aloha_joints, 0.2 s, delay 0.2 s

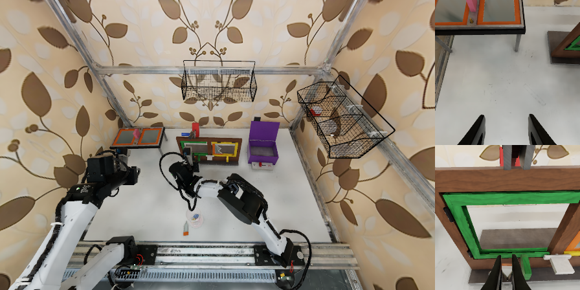R joints 57 131 85 25 59 17, 423 85 125, 98 -5 -18, -4 -100 1, 10. L joints 3 55 50 -41 2 2, 288 318 199, 71 0 -71, 0 -100 0, 45. Camera -55 -54 801, 63 0 -78, 0 -100 0
[0.055, 0.958, 0.876, -0.712, 0.038, 0.030, 0.46, 0.997, 2.278, 1.482, 0.440, 1.023, 0.293, 0.10]

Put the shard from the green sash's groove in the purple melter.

[0.055, 0.958, 0.876, -0.712, 0.038, 0.030, 0.47, 0.998, 2.271, 1.479, 0.433, 1.027, 0.302, 0.07]
